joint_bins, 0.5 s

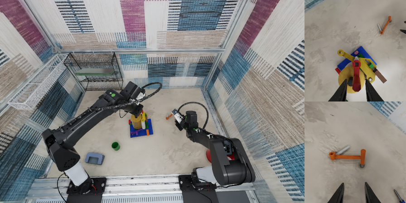R joints 3 85 31 16 -11 -34, 374 -247 66, 75 24 -62, 53 -78 33, 31. L joints -42 104 108 -64 -6 -8, 345 17 233, 41 -25 -88, -54 -84 -1, 29. Camera -45 -60 794, 62 -1 -78, -3 -100 -1

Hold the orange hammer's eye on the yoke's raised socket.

127 145 130 142 130 128 90 128 128 128 128 128 128 83
